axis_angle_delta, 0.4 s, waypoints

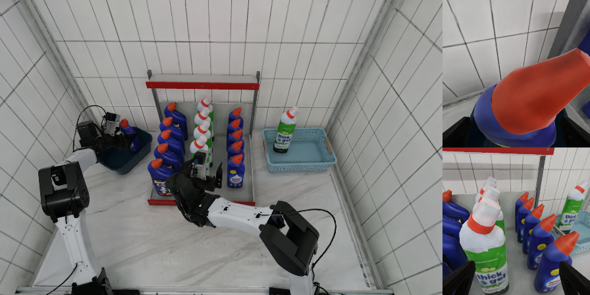R 380 -5 230, 95 -27 -13, -27 -96 1, 91. L 621 368 131, 84 -40 -37, -42 -91 4, 91. Camera -116 -57 900, 65 1 -76, 1 -100 0

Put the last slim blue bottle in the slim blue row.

right position: 1.8 -6.5 2.3; rotation: 0.51 0.68 0.53 6.1; gripper: 9.2
left position: 0.6 -0.4 0.3; rotation: 0.20 -0.85 0.48 0.9; gripper: 8.5
